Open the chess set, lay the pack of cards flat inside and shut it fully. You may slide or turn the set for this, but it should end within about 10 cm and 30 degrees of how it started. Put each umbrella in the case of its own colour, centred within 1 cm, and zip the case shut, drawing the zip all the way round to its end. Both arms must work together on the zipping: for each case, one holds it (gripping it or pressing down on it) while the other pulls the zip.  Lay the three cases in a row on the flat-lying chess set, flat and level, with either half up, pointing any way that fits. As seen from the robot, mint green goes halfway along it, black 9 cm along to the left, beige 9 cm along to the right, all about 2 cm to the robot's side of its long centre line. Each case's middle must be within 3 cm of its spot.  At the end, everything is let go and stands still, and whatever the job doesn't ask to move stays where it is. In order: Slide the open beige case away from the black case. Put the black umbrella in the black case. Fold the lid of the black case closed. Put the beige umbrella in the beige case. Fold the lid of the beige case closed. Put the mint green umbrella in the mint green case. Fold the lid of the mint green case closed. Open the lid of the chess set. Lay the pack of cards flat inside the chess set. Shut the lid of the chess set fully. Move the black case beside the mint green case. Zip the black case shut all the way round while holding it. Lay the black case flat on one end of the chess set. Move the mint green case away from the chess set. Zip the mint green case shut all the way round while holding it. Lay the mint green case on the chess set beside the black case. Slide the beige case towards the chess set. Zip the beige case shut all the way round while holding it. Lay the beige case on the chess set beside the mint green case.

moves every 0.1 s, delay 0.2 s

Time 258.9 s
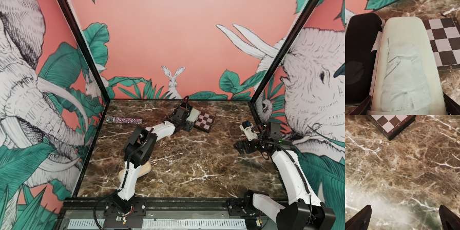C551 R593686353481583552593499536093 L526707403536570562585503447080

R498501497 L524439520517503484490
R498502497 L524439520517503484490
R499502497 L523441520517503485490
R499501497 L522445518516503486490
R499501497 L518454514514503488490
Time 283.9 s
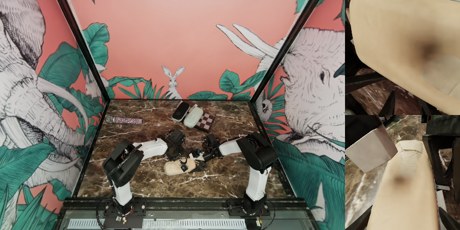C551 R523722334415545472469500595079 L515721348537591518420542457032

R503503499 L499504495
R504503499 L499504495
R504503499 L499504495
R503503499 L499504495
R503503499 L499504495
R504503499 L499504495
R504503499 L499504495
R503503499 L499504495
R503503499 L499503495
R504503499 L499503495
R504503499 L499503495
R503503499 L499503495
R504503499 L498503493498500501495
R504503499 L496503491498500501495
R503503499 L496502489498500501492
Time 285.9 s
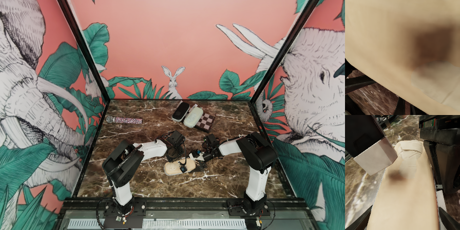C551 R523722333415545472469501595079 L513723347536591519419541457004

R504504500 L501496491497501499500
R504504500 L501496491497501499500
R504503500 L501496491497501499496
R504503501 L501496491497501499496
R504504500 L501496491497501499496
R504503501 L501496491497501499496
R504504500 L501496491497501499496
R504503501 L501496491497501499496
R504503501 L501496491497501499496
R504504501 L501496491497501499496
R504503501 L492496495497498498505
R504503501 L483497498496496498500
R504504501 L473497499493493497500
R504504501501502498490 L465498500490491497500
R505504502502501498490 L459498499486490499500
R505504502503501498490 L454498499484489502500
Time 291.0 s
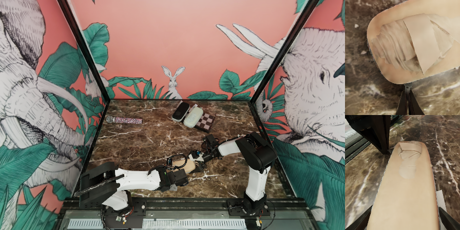C551 R522722332415544470466499594079 L499723313506595530600495499004

R506503503499504496490 L543495506499490481500
R506503504499504496490 L548494509499497482500
R506503504499504496490 L552494511499500484500
R506503503499504496490 L551494512499501486500
R506503504500504496490 L548494512499502487500
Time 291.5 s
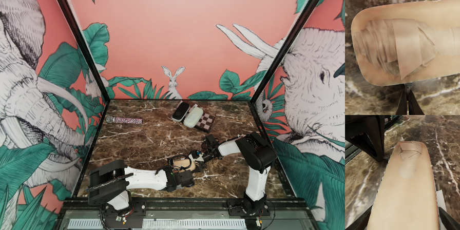C551 R522722332415544470466499594079 L507723314509595531598486511004

R506503504499504496490 L538494510499501488500
R506503504499504496490 L530494508499501489500
R506503503499504496490 L525494507499501490500
R506503504499504496490 L522494507499501490500
R506503504499504496490 L521494507500501491500
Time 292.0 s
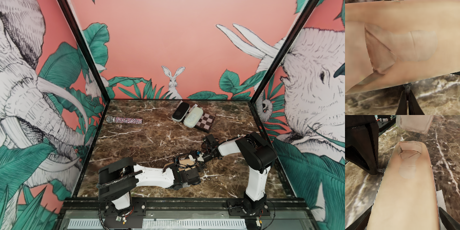C551 R522722332415544470466499594079 L513723315512594531598484511004

R506503503499504496490 L520494506500501491500
R506503503499504496490 L520494506500500491500
R506503503499504496490 L519494506500500492500
R506503503499504496490 L519494506500500492500
R506503503499504496490 L519494506500500492500
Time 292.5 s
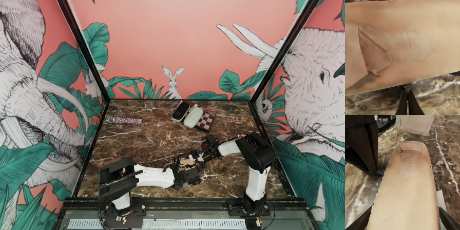C551 R522722332415544470466499594079 L514723316513594531598483511004

R506502503499503497490 L512496504500500492514
R506502503499503497490 L506498502500500492512
R505502503499503497490 L505498503500500492520
R505502504500503497490 L505494508503499494512
R505502504500503497490 L504495508502499496507
R505502504500503497490 L501496508502499498500
R505502504500503497490 L501496508502499498500
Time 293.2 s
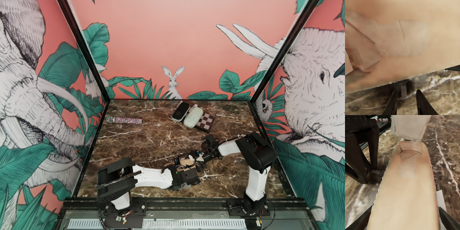C551 R522722332415544470466499594079 L516723314520594528597477510027

R505502504500503497490 L501496508502499498500
R505502503500503497490 L500486507502499498500
R505502503500503497490 L499475504502499498500
R505502503501503497490 L497461503503500498500
R505502503501502497490 L499448505504499497500
R505502503501502497490 L499447513503511494511
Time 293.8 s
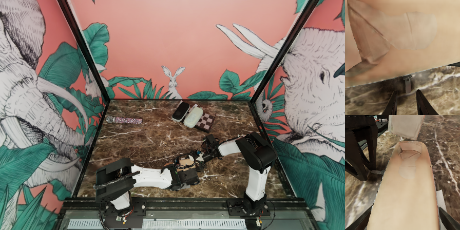C551 R522722332415544470467500594079 L513720312517595525597480510027

R505502503501502497490 L495455517502524493511
R504502503501502497490 L487469521503538492519
R504502503501502497490 L484478522506547490513
R504502502501502497490 L486485519511554487519
R504502502501502497490 L492485519517557482513
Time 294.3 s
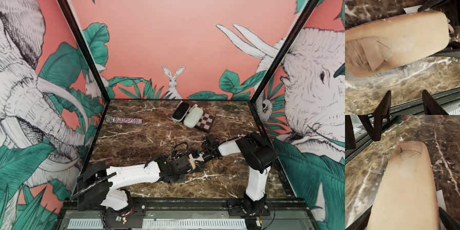C551 R522722332415544470467500594079 L506709318530594514594472482052

R505502502501502497490 L497484520526557477518
R504502502501502497490 L500483521533555474511
R504502502501502497490 L501483522540551473516
R504502502501502497490 L503481525546548473511
R504502502501502497490 L503480526549543475514
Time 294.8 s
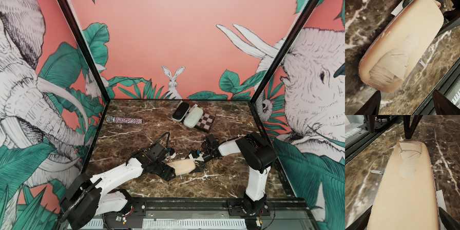C551 R522722332415544470467500594079 L498712321553585505566463435077

R504502502501502497490 L503479526551539476509
R504502502501502497490 L506478524544530480507
R504502502501502497490 L508477521536523484500
R504502502501502497490 L510476519527515488500
R504502502501502498490 L508480516520509492500
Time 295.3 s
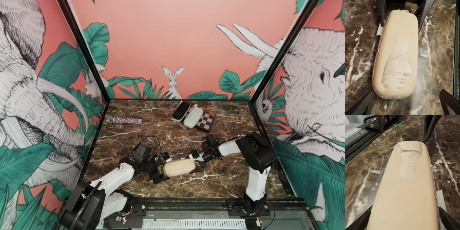C551 R522722332415544471467500594079 L495712324574567510527483405092

R503502502 L506484514515504494500
R501502501 L505486513512502496500
R501502501 L504486514510501496500
R501502501 L504485514510501496500
R500502501 L504485514510500496500
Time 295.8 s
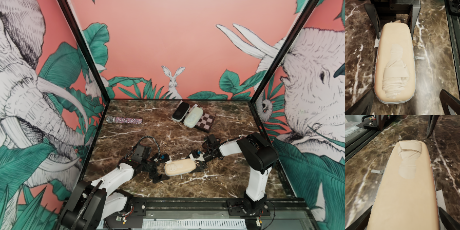C551 R523722333415545472469500595079 L496711325577563509519491402092

R500502500 L504486515509500497500
R500502500 L504486515509500497500
R500502501 L503486514509500497500
R500502501 L503486514509500497500
R500502500 L503486514509500497500
R500502500 L504486514509500497500
R500502500 L504486514509500497500
R500502500 L503486514508499497500
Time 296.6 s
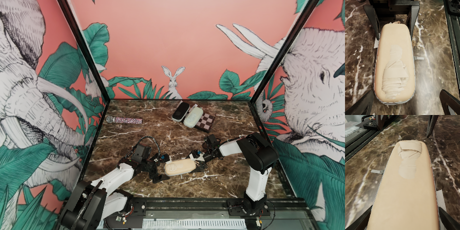C551 R523722333415545472469500595079 L496710325578562509518492402092

R500502500 L503487514508499497500
R500502500 L503487513508499497500
R500502500 L503487513508499497500
R500502500 L503487512507500497500
R500502500 L503488512507499497500
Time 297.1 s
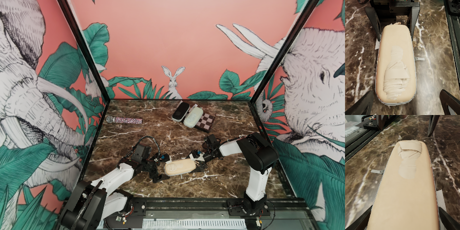C551 R523722333415545472469500595079 L496710325578562510518493402092

R500502500 L503488512507499497500
R500502500 L503488512507499497500
R500502500 L502488511506499498500
R500502500 L502488511506499498500
R500502500 L502489510506500498500
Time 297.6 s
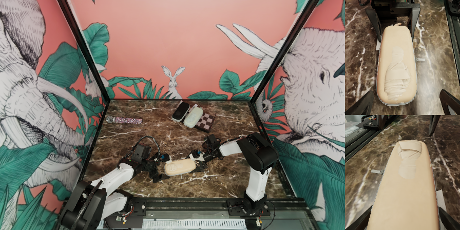C551 R523722333415545472469500595079 L496710326578561511518494402092

R500502500 L502490510505500498500
R500502500 L502490510505500498500
R500502500 L503490509505500498500
R500502500 L503490509505500498500
R500502501 L503490509505500498500
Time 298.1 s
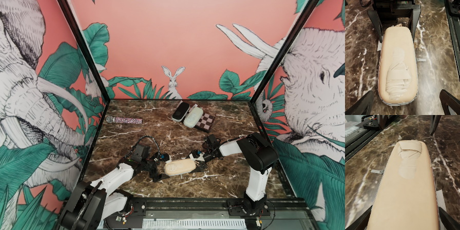C551 R523722333415545472469500595079 L496709326578561511519494402092

R500502500 L509498513505499498500
R500502500 L514506517506498498500
R500502500 L517516519506497498500
R500502500 L517523519505495499500
R500502500 L514522519506495499500
R500502500 L513518520508495498500
R500502500 L510515517507496498500
